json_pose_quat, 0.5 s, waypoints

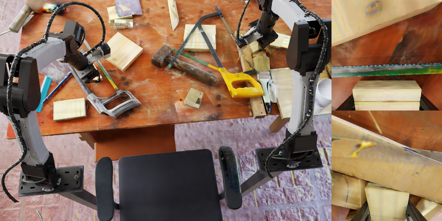R 450 -385 29, 0 0 -100, 93 38 0, 46. L 393 260 17, 12 -24 -96, -89 -45 0, 74. Camera -223 21 983, 41 -2 -91, -9 -100 -2
{"right": {"position": [0.450, -0.385, 0.029], "rotation": [0.001, -0.558, -0.830, 0.002], "gripper": 0.046}, "left": {"position": [0.393, 0.260, 0.017], "rotation": [0.071, 0.844, -0.520, 0.114], "gripper": 0.074}}

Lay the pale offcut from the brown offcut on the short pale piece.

{"right": {"position": [0.446, -0.384, 0.035], "rotation": [0.010, -0.559, -0.829, 0.009], "gripper": 0.000}, "left": {"position": [0.387, 0.262, 0.024], "rotation": [0.074, 0.846, -0.520, 0.097], "gripper": 0.093}}
